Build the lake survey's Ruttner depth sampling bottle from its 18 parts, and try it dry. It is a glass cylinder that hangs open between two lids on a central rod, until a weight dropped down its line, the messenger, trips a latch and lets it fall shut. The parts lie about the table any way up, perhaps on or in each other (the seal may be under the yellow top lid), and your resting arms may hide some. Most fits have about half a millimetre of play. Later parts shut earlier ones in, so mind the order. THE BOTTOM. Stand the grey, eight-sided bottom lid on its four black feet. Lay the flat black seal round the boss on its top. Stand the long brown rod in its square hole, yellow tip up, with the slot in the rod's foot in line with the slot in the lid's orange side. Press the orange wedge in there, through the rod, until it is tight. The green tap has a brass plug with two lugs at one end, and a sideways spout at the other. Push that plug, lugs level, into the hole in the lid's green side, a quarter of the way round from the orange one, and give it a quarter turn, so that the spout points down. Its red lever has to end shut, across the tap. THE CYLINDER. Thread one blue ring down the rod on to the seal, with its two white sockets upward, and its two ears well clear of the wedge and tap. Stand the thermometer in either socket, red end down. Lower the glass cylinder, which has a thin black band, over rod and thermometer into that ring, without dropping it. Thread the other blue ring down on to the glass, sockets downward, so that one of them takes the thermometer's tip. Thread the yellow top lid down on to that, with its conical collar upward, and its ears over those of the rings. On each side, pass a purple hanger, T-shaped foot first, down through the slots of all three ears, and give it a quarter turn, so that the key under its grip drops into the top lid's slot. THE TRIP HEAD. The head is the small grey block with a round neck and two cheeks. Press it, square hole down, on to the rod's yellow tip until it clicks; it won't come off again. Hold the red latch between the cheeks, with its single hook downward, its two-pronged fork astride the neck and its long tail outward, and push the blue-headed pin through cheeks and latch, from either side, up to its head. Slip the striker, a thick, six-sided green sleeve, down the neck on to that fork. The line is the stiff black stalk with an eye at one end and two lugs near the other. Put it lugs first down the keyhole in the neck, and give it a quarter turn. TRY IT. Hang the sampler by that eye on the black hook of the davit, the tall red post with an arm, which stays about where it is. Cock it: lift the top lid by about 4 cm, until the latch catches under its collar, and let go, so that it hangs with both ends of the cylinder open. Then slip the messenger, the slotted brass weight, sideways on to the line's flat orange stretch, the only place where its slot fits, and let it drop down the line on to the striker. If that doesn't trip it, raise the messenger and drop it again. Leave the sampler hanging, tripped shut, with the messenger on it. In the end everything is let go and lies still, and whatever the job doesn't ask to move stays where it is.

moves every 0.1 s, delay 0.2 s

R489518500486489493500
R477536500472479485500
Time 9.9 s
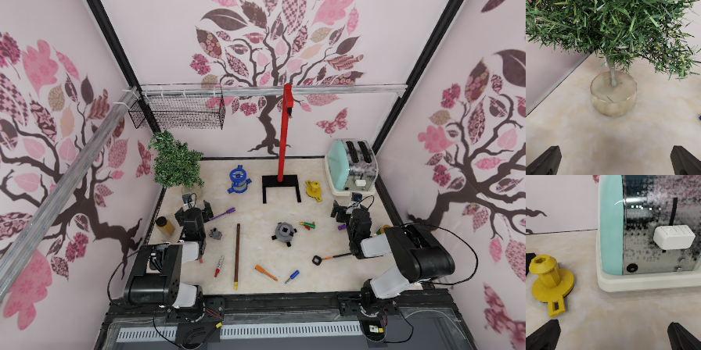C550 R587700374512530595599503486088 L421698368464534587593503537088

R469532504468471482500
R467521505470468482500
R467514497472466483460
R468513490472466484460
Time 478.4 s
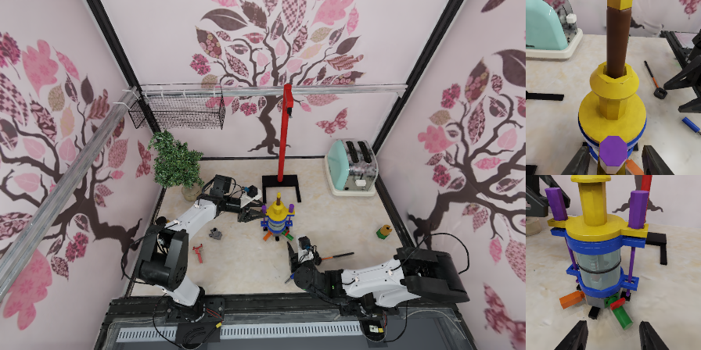C550 R525694327473526593596502528041 L497681351592540504505499400042

L470496495501500505500
L465501495501499506500
L452507497502497510500
L442511499504494513500
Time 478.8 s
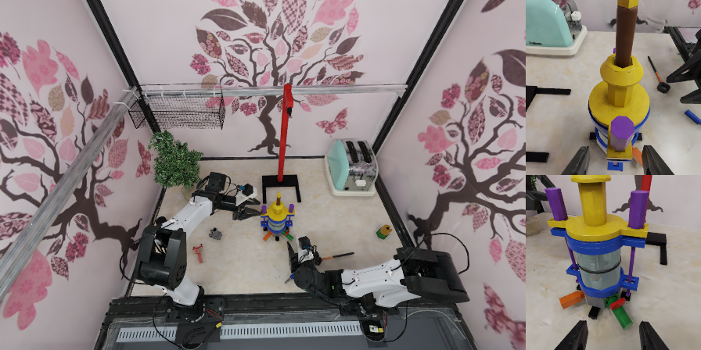C550 R525694327473526593596502528041 L491680352590542507507502400042

L432519498503493516500
L429527493501493519500
L430532483498496519500
L431535477496498519500
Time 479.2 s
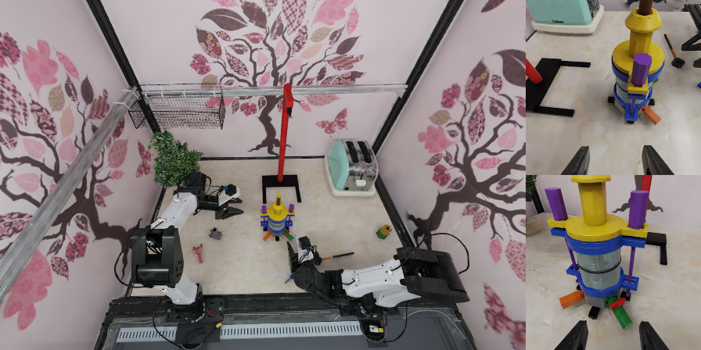C550 R525694327473526593596502528041 L471683355584551518516508402042

L436537472494499517500
L440536470493499515500
L458536469492500511500
L474537469491500507500
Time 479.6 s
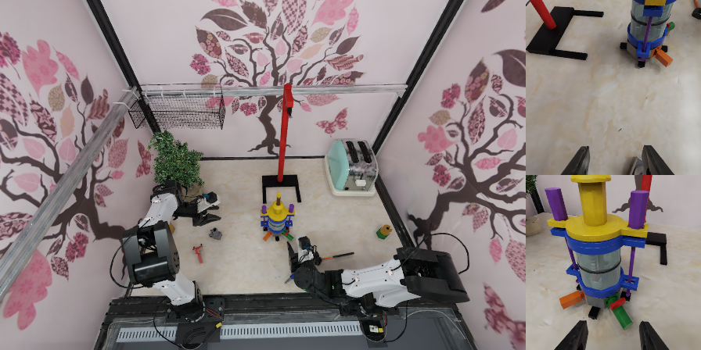C550 R525694327473526593596502528041 L447692352572565524523510403042

L492534469490502503500
L499528473490502501500
L501518482493501500500
L500511487495500500500
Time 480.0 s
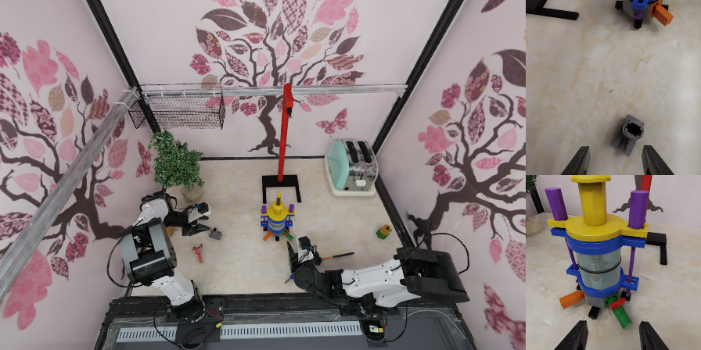C550 R525694327473526593596502528041 L438702345567572521524506403042

L501507491496500500500
L501506491496500500500
L501505490496500500500
L502505490496500499500
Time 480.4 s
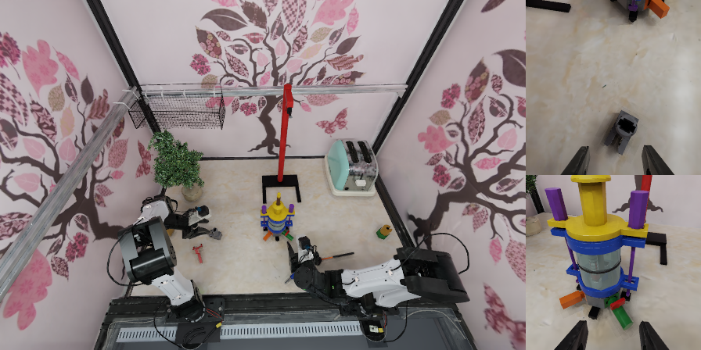C550 R525694327473526593596502528041 L438703344566572520524505403042

L502504491496500499500
L501502494
L501501496
L501500496
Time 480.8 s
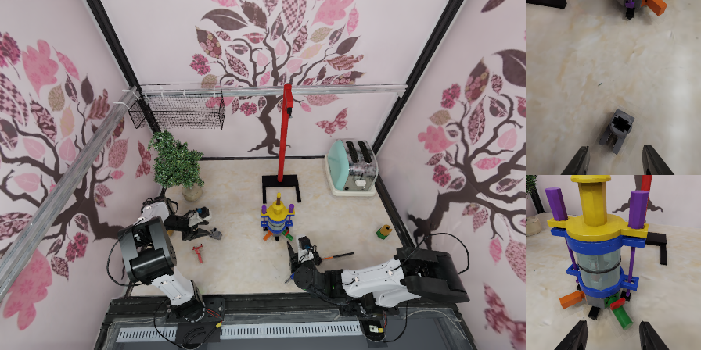C550 R525694327473526593596502528041 L438704343566573519524503403042

L501500497
L501500498
hold
hold
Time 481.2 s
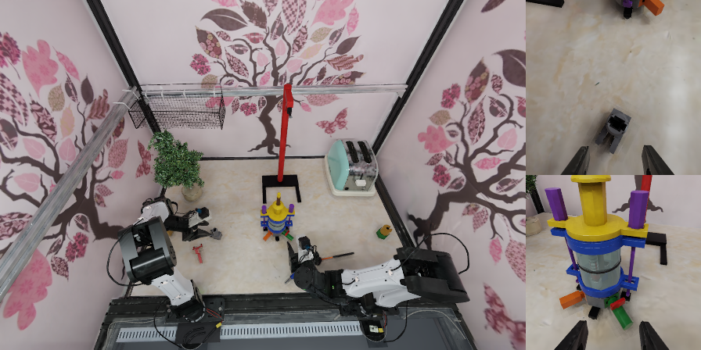C550 R525694327473526593596502528041 L438704342567573518524502403042

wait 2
L502506506502498501500
L503511512504495502500
L507517513504495502500
L511517514505496502500
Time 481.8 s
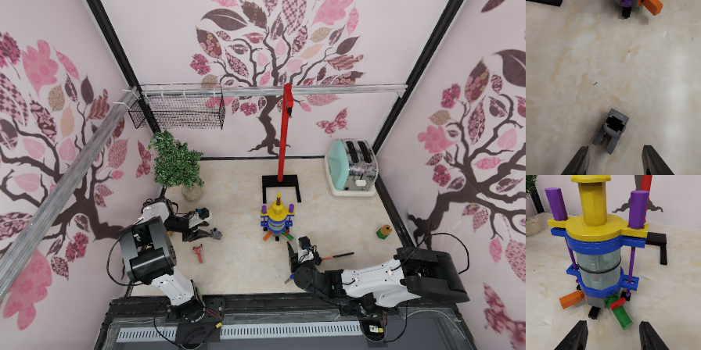C550 R525694327473526593596502528041 L438706341567573517525500403042

L512515513505498501500
L512514512504499500500
L509510511504499500500
L509508509502500499500
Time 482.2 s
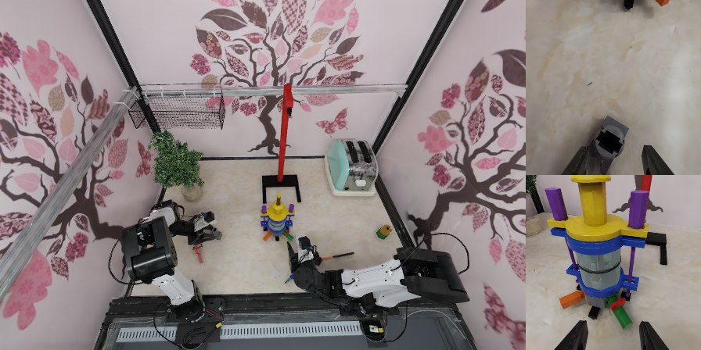C550 R525694327473526593596502528041 L442712341566573518526500404042

L506504508
L504500509503499499500
L503498508503499499500
L503497507503499499500
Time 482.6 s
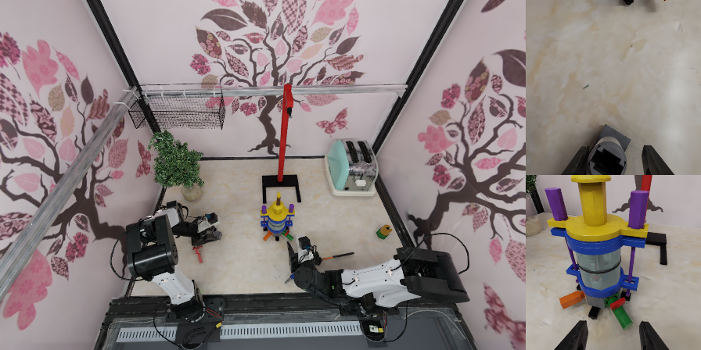C550 R525694327473526593596502528041 L444715341566573517526500403042

L503497507503500499500
L503497507503500499500
L503497506503500499500
L502497505
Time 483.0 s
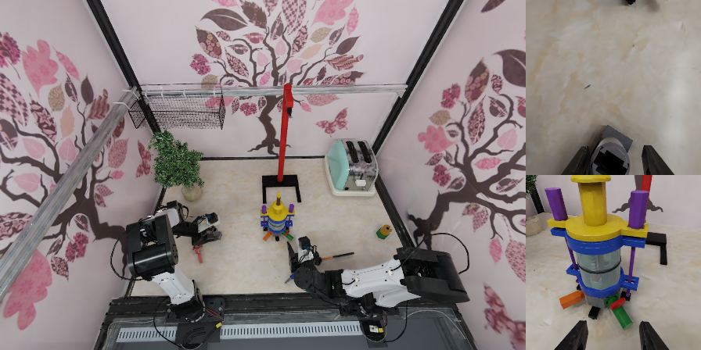C550 R525694327473526593596502528041 L444715342565574518526500403042

L501497504
L500498502
hold
hold
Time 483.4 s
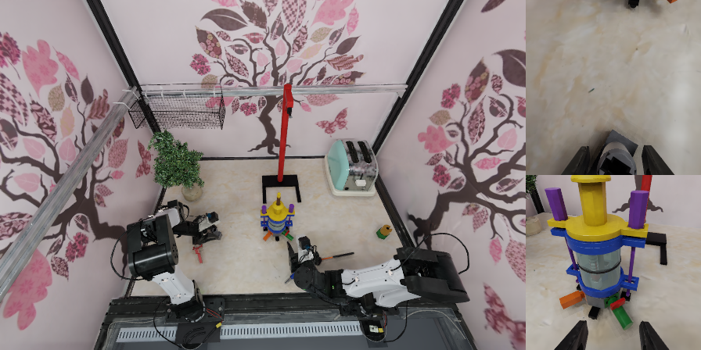C550 R525694327473526593596502528041 L444715343566573519526501404042

L500499501501500500460
L500499500500500501460
L500499500500500501479
L499499500500500501479
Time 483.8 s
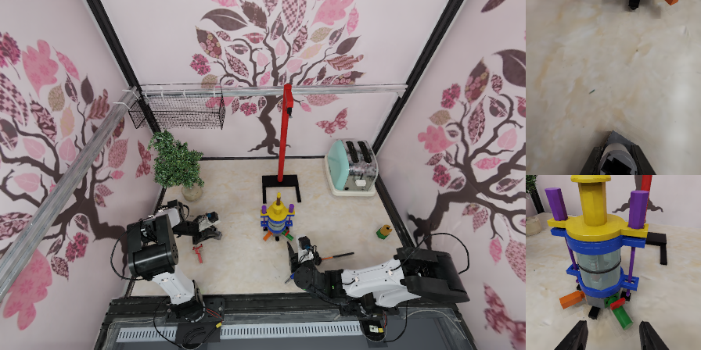C550 R525694327473526593596502528041 L445715343566572519526502404022

L499499500500500501479
hold
hold
hold
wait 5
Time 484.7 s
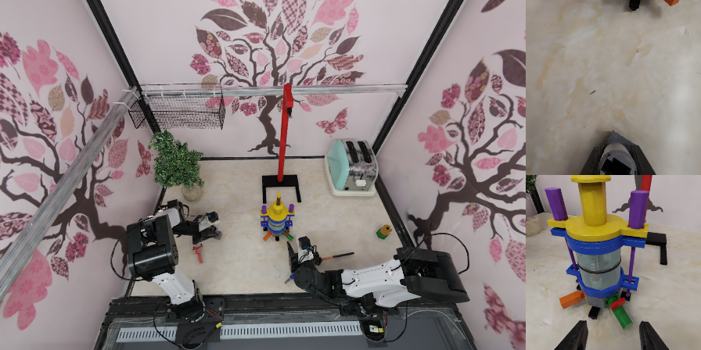C550 R525694327473526593596502528041 L445715343566572520526502404022

R492499505493486501500 L501493496497499499490
R484497510487472503500 L502486493494499499490
R488482519490467507500 L502479496484492504490
R489470520496465510500 L503477499474486509490
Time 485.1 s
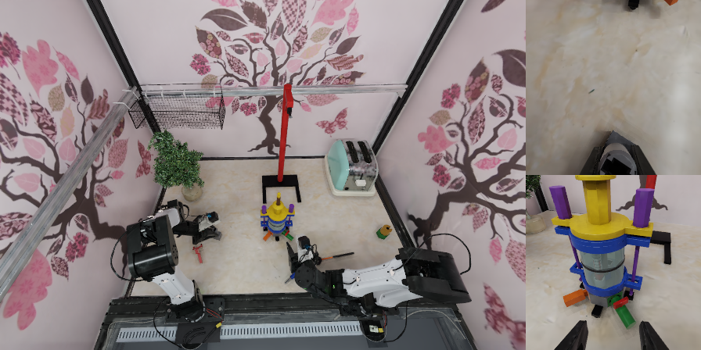C550 R525694328468529590595504532041 L445714343566573519527501404022

R491460516505464509500 L513464511473481516490
R493452513512464509500 L521454519474478521490
R500447514519468507500 L530444520480474523490
R507443515523473505500 L533442517485470524490
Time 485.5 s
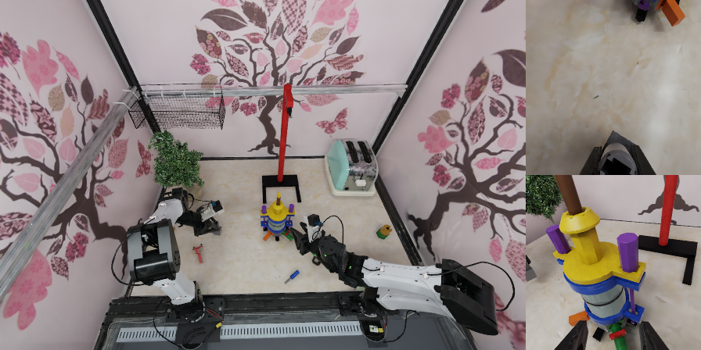C550 R528684339446528580584517551041 L448703346557582512535489407022

R509447513523479503500 L530444506489465523490
R508448510523483502500 L526445502492462523490
R505454507520487502500 L521441499500459522490
R507461507517492501500 L519437499506457522490
